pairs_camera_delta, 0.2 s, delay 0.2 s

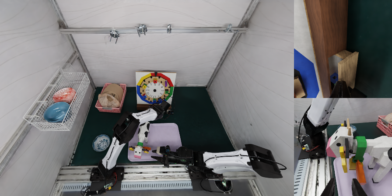R 38 325 686, -94 2 34, 20 -76 61, 27. L 89 106 988, 4 -2 100, -2 100 2, 0. Camera 881, 0 -64 -77

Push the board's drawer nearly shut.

R: position x=+0 y=+0 z=+0 grip=+1 | L: position x=+1 y=-1 z=+24 rotation rx=-1.6 ry=-0.6 rz=+1.7
